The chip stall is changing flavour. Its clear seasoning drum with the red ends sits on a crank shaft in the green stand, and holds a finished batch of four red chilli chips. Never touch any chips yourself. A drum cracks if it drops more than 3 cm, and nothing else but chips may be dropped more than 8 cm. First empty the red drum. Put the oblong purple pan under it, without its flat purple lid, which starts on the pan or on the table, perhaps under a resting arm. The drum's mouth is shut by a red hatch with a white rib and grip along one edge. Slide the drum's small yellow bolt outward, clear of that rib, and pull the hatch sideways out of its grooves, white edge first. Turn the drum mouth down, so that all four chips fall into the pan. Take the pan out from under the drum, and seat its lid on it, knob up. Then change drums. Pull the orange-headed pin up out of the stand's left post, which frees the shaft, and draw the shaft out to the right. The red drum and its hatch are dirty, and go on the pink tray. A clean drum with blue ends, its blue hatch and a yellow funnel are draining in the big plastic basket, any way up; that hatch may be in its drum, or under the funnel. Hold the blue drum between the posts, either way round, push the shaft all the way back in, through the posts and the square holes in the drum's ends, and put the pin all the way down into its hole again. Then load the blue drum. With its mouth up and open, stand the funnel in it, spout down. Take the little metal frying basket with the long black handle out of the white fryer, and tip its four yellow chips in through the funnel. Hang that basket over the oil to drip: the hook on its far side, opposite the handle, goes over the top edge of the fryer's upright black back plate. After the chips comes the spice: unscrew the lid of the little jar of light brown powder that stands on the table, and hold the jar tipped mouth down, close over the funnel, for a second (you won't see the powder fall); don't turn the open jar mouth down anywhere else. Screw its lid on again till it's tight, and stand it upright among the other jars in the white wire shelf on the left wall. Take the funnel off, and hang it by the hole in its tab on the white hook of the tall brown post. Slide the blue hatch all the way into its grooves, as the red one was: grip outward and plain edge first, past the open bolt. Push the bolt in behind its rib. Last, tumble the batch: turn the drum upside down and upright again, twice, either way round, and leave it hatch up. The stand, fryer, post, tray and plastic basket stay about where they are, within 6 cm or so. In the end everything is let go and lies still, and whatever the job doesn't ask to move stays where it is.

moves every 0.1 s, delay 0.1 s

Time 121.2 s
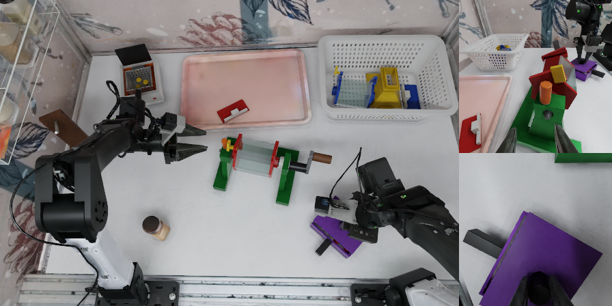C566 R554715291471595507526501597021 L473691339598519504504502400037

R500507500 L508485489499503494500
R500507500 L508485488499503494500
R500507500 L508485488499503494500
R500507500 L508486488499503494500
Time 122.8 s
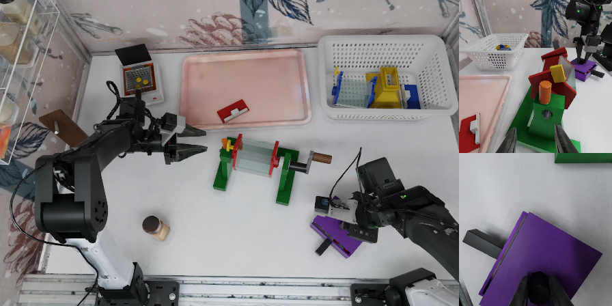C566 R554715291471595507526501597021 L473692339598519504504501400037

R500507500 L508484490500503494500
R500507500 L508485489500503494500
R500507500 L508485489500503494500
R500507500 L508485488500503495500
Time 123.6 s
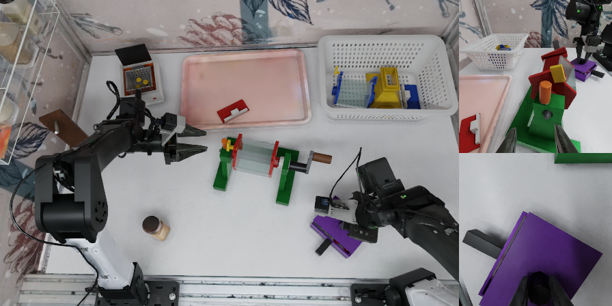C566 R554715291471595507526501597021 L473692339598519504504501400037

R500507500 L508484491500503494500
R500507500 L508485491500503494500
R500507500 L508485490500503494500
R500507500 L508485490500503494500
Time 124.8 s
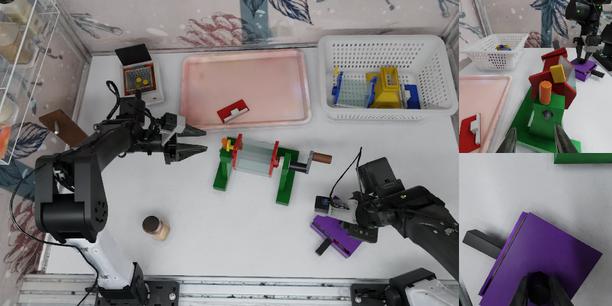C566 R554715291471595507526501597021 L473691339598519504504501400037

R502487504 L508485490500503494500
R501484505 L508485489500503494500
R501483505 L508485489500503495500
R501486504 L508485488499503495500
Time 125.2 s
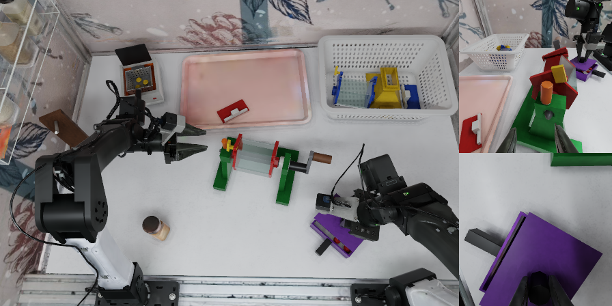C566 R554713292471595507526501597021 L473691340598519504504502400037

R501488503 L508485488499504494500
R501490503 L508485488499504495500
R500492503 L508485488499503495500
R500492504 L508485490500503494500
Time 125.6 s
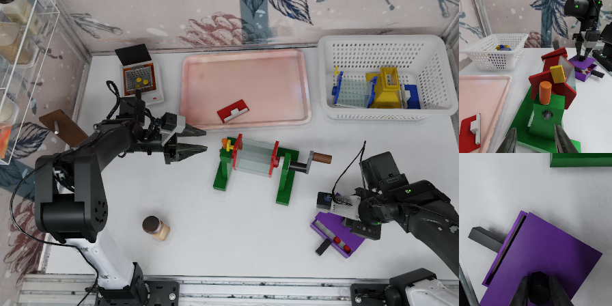C566 R555712292471596506526501597021 L473691339598519504504501400037

R499492504 L508486490500503494500
R499492504 L508486489500503494500
R499492504 L508486488499503494500
R499492505 L508486488499503494500
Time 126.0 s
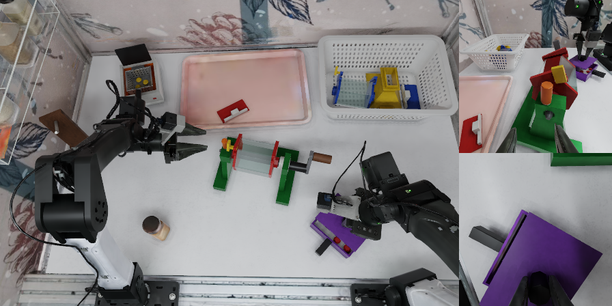C566 R555712292471596506526502597021 L473691340598519504504502400037

R499492505 L508486488499503495500
R499492505 L508486488499503495500
R499492505 L508486487499504495500
R499492505 L508486487499504495500
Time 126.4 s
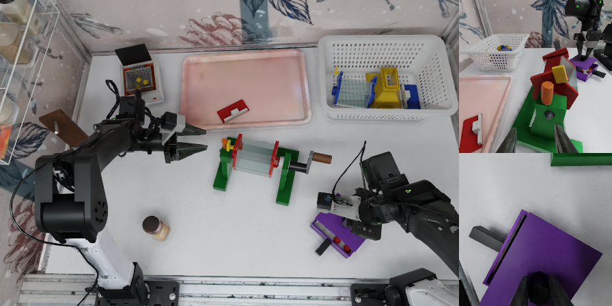C566 R555711292471596506526502597021 L473691340598519504504502400037

R499494504 L508486488499503494500
R500497501 L508485490500503494500
L508485491500503494500
L508485489500503495500
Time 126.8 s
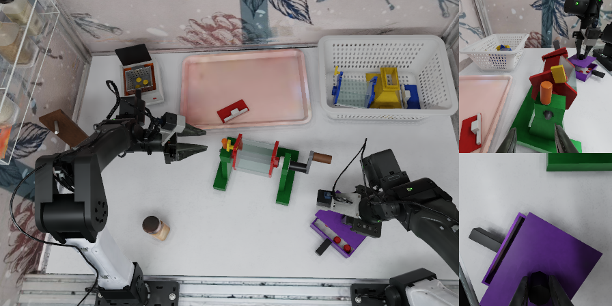C566 R554710293471595507526501597021 L473691339598519504504501400037

L508485489500503494500
L508486489500503494500
L508486488500503495500
L508486487499504495500
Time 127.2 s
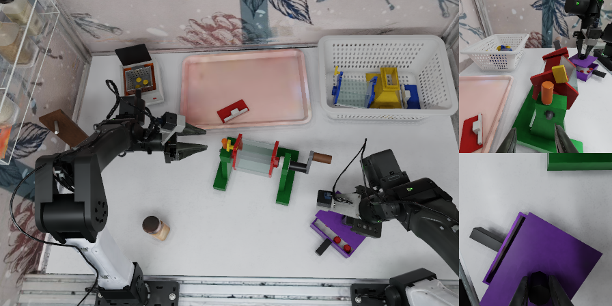C566 R554710293471595507526501597021 L473691340598519504504502400037

L508486487499504495500
L508485488499503494500
L508485490500503494500
L508485490500503494500
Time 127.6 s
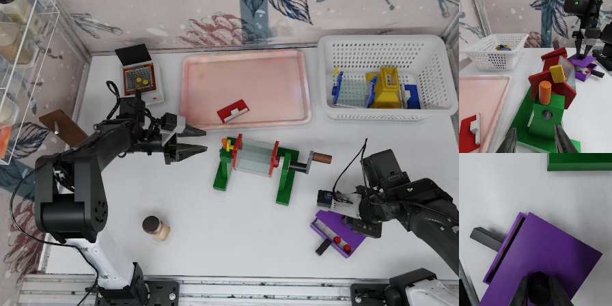C566 R554710293471595507526501597021 L473691339598519504504501400037

L508485489500503495500
L508485488499503494500
R501501501 L508485488499503494500
R501502501 L508485488499503495500
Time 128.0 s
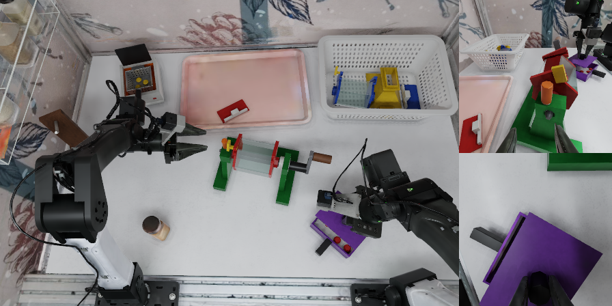C566 R554710293471595507526501597021 L473691340598519504504502400037

R501505502 L508485488499504495500
R502508503 L508485487500504495500
R502509503 L508485488500503495500
R503512502 L508485490500503494500
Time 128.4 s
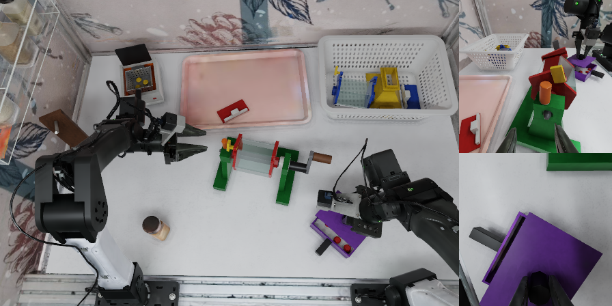C566 R555710293471595508526500597021 L473691339598519504504501400037

R503514501 L508485490500503494500
R503514500 L508486489500503494500
R503513498 L508486488499503494500
R502511497 L508486488499503495500
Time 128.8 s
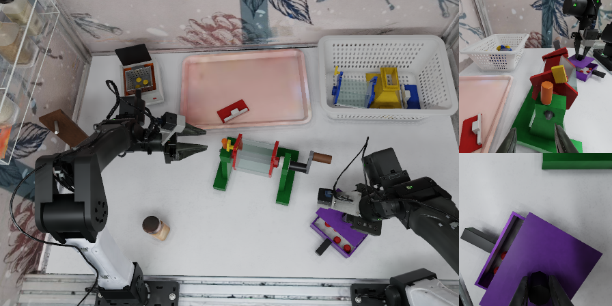C566 R555711294471595508526500597021 L473691339598519504504502400037

R502510497 L508486488499504495500
R502510496 L508486488499504495500
R502510495 L508485488499503494500
R502510495 L508486490500503494500
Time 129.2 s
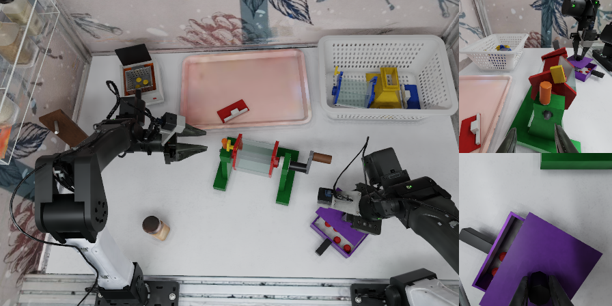C566 R555711295471595509526499597021 L473691339598519504504501400037

R502510495 L508486490500503494500
R502510495 L508486489500503494500
R502510494 L508486488499503495500
R502510494 L508486488499503494500
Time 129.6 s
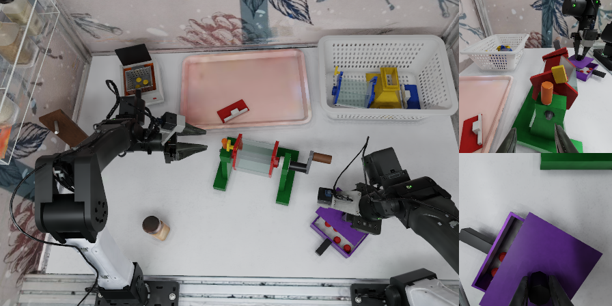C566 R555712295471595509526499597021 L473691340598519504504502400037

R501508495 L508486487499503494500
R501506497 L508486487499503495500
R501505497 L508486487499504495500
R501505497 L508485488499504495500
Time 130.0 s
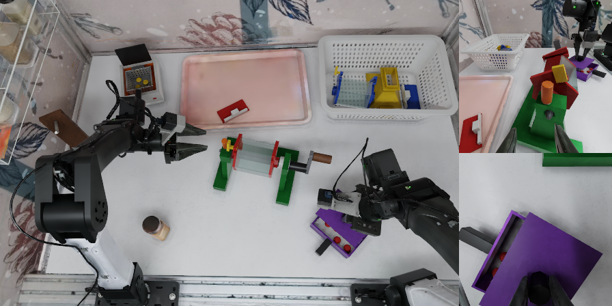C566 R555712294471595508526500597021 L473692340598519504504502400037

R501506497 L508485488499504495500
R501506497 L508485490500503494500
R501506497 L508485491500503494500
R501505497 L508485491500503494500
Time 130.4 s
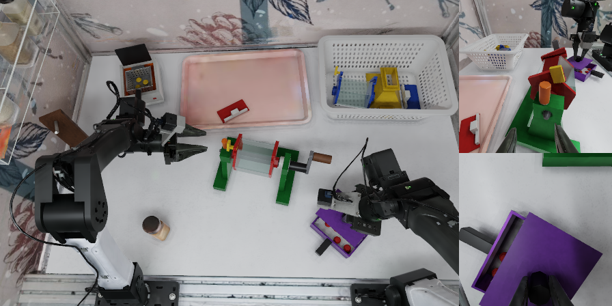C566 R555712295471595508526500597021 L473691339598519504504501400037

R501505497 L508486489500503494500
R501504497 L508486489500503494500
R501504497 L508486489499503494500
R501504497 L508486488499503495500
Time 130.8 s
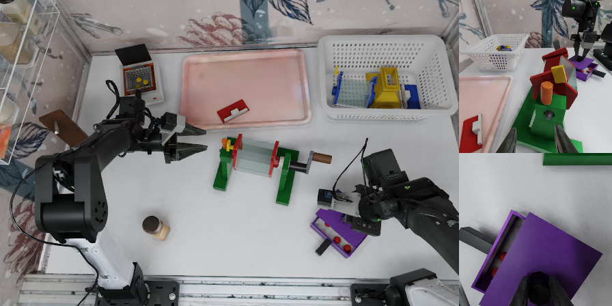C566 R555713294471595508526500597021 L473691340598519504504502400037

R501504497 L508486488499503495500
R501503498 L508486488499503494500
R501503498 L508486488499503494500
R500502498 L508486487499504495500
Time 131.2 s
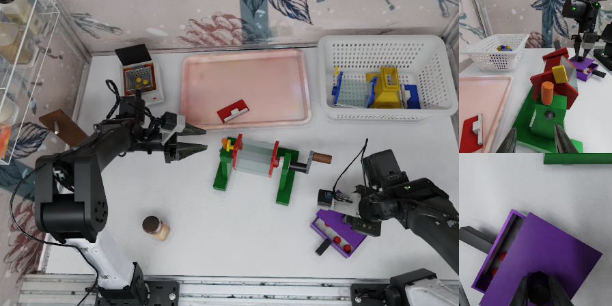C566 R555713294471595507526500597021 L473691340598519504504502400037

R500502498 L508486487499504495500
R500502498 L508485488499504495500
R500502498 L508485490500503494500
R500502498 L508485491500503494500
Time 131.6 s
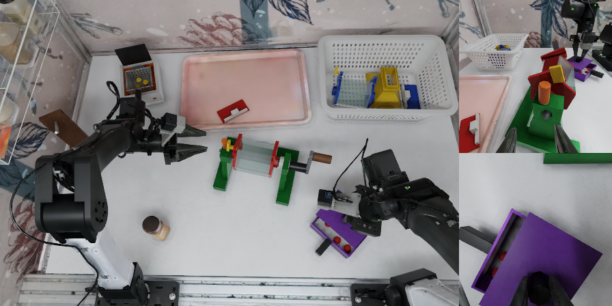C566 R555713294471595507526500597021 L473691339598519504504501400037

R500502498 L508486491500503494500
R500502498 L508486490500503494500
L508486489500503495500
L508486489499503495500
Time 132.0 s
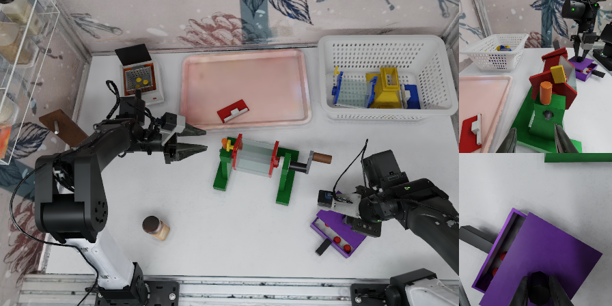C566 R556714294471596507526501597021 L473691339598519504504502400037

L508486488499503494500
L508486488499503494500
R499501500 L508486488499503494500
L508486488499503495500
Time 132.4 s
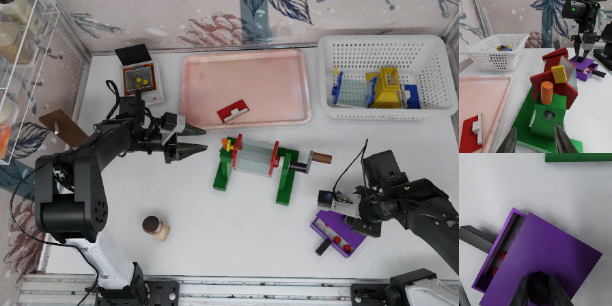C566 R556714294471596507526501597021 L473691340598519504504502400037

R499502500 L508486488499503495500
R499503500 L508486488499503494500
R499505500 L508486488499504494500
R500506500 L508486487499504495500
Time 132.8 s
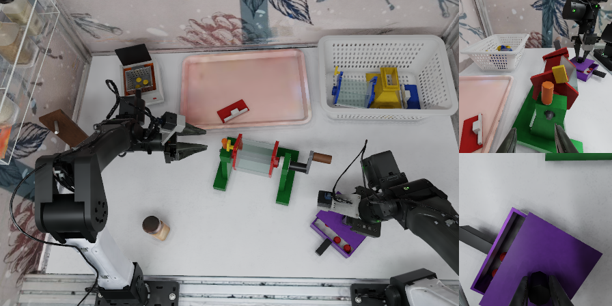C566 R556715294471596507526501597021 L473691340598519504504502400037

R499505501 L508485487499504495500
R500506500 L508485489500503494500
R500506499 L508485491500503494500
R500506499 L508485491500503494500
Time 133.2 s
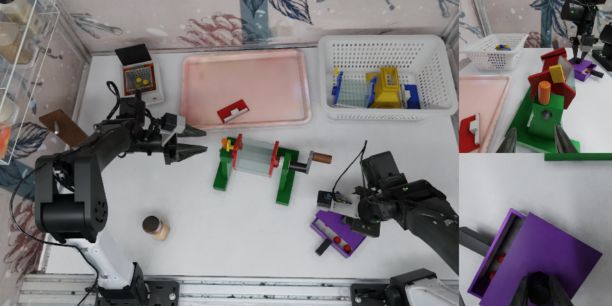C566 R555715294471595507526500597021 L473691339598519504504501400037

R500506499 L508485490500503495500
R500506499 L508485490500503495500
R500506499 L508485490500503494500
R500506499 L508485489500503494500
R500506499 L508485489499503495500
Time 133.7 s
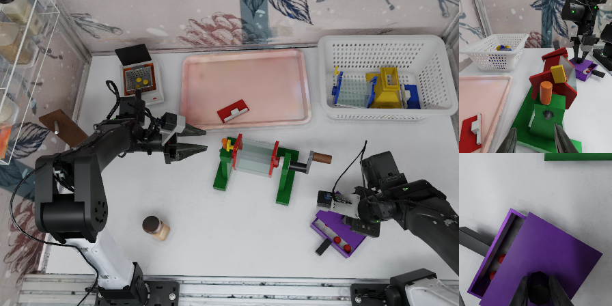C566 R555715294471595507526500597021 L473691339598519504504502400037

R500506499 L508486488499503495500
R500506499 L508486488499503494500
R500506499 L508486488499503494500
R500506499 L508486488499503495500
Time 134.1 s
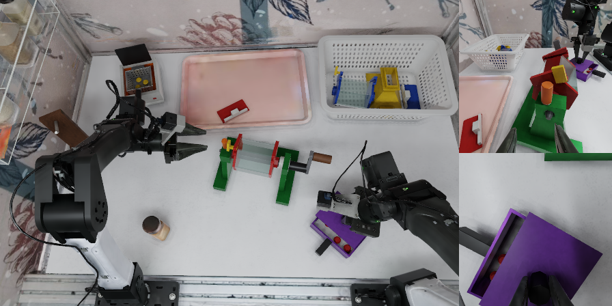C566 R555715294471595507526500597021 L473691340598519504504502400037

R500506499 L508485487499504495500
R500506499 L508485487499504495500
R500506499 L508485488499504495500
R500506499 L508485490500503494500
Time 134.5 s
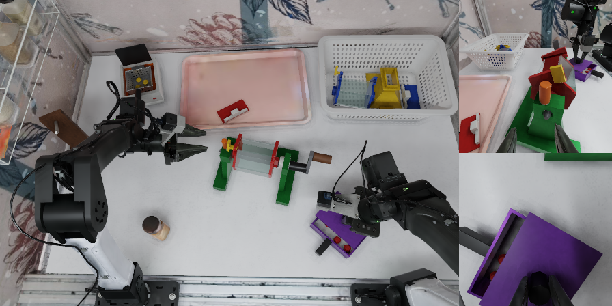C566 R555715294471595507526500597021 L473691339598519504504501400037

R500506499 L508485491501503494500
R500506499 L508485491501503494500
R500506499 L508486490500503495500
R500506499 L508486489499503494500
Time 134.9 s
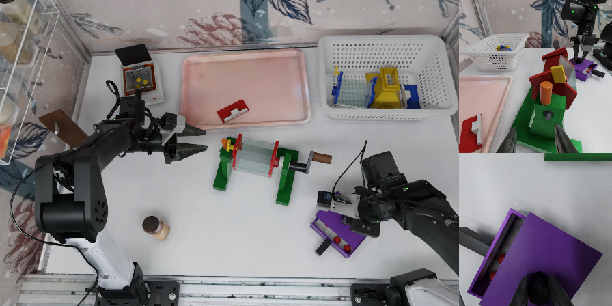C566 R555715294471595507526500597021 L473691339598519504504502400037

R500506499 L508486489499503494500
R500506499 L508486489499503494500
R500506499 L508486488499503495500
R500506499 L508486488499503495500
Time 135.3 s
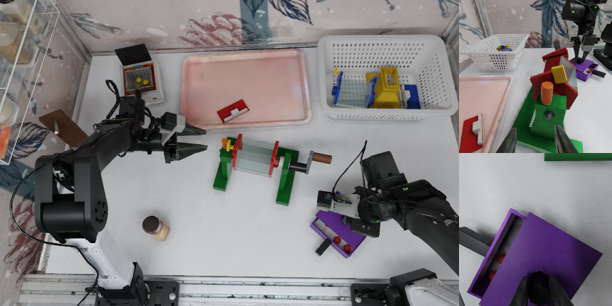C566 R555715294471595507526500597021 L473691340598519504504502400037

R500506499 L508486488499503494500
R500506499 L508486488499503495500
R500506499 L508486487499503495500
R500506499 L508486487499504495500
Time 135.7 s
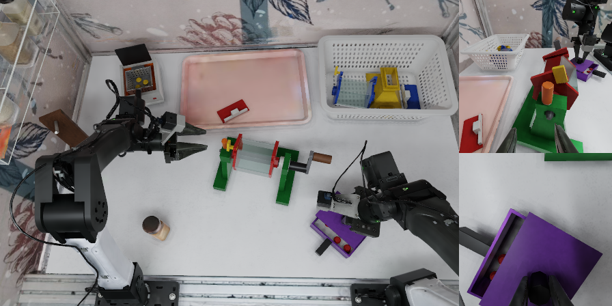C566 R555715294471595507526500597021 L473691340598519504504502400037

R500506499 L508486487499504495500
R501506499 L508486488499503494500
R500506499 L508485490500503494500
R500506499 L508485490500503495500
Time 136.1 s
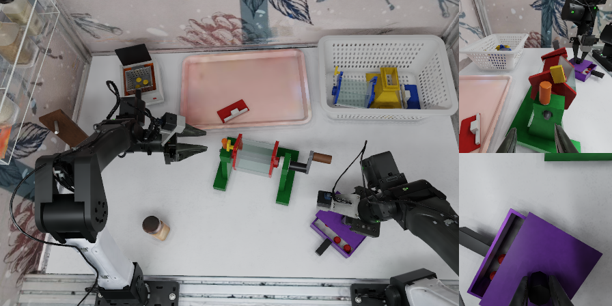C566 R555715294471595507526500597021 L473691339598519504504501400037

R500506498 L508486488500503495500
R500506499 L508486488499503495500
R500506499 L508486488499503494500
R500506499 L508486488499503495500
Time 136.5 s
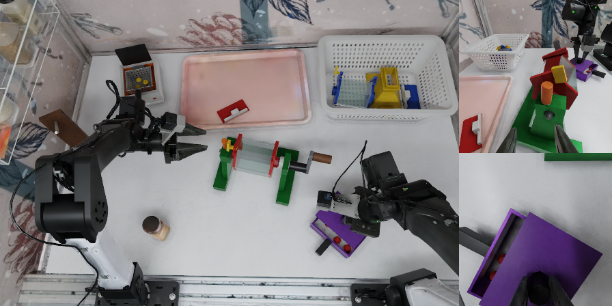C566 R555715294471595507526500597021 L473691340598519504504502400037

R500506499 L508486488500503495500
R501506498 L508486488500504495500
R501506499 L508486487499504495500
R500506499 L508486488499504495500
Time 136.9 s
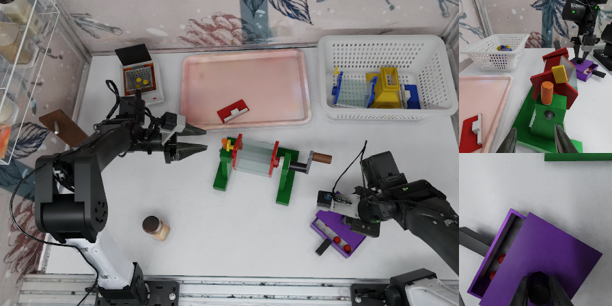C566 R555715294471595507526500597021 L473691339598519504504501400037

R500506498 L508485490500503494500
R500506498 L508485491500503494500
R501506498 L508485491500503494500
R501506499 L508486490500503494500
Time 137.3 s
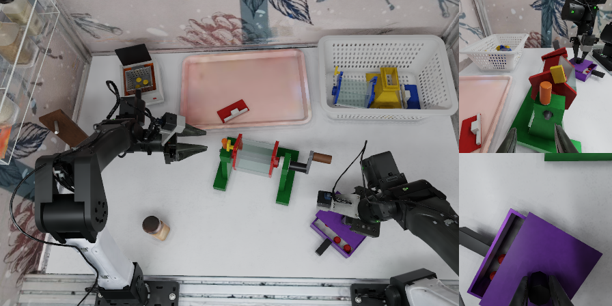C566 R555715294471595507526500597021 L473691339598519504504502400037

R500506499 L508486489500503495500
R500506499 L508486489499503495500
R501506499 L508486488499503494500
R501506498 L508486488499503494500
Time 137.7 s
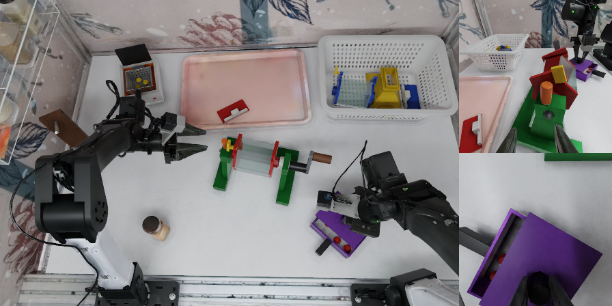C566 R555715294471595507526500597021 L473691339598519504504502400037

R501505499 L508486488499503495500
R501504499 L508486488499503495500
R501500500 L508486488499503495500
R501496501 L508486488499503495500
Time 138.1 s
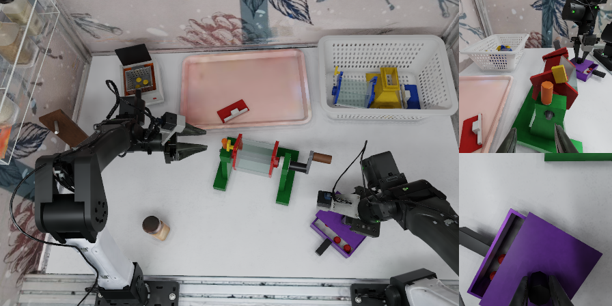C566 R555715294471595507526500597021 L473691340598519504504502400037

R502491502 L508486488499504495500
R502486503 L508485488499504495500
R502483505 L508485488500503495500
R501482506 L508486490500503494500
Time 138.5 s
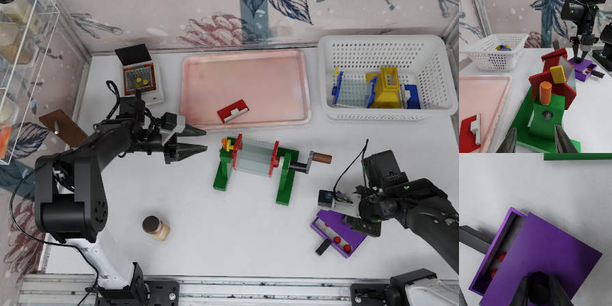C566 R556715294471595507526501596021 L473691339598519504504501400037

R500485505 L508486490500503494500
R500487503 L508486489500503495500
R500490502 L508486488499503495500
R500491503 L508486488499503495500
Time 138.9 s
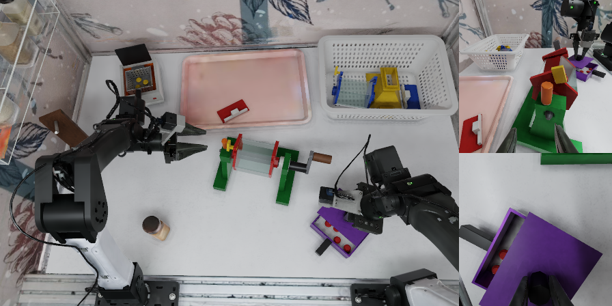C566 R556712295471596507526501597021 L473691340598519504504502400037

R499491504 L508486488499503494500
R499491504 L508486488499503495500
R499491505 L508486488499503495500
R499491505 L508486487499504495500
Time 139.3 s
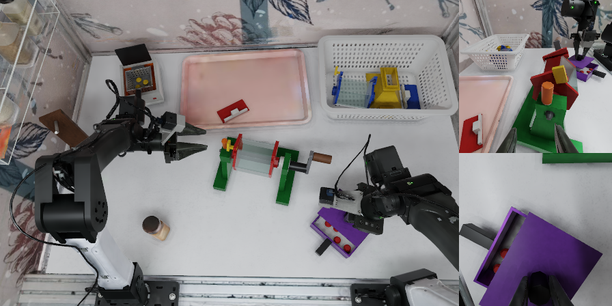C566 R556712294471596506526502597021 L473691340598519504504502400037

R499491505 L508486487499504495500
R499491505 L508486488499503495500
R499492505 L508486490500503494500
R499493504 L508486491501503494500
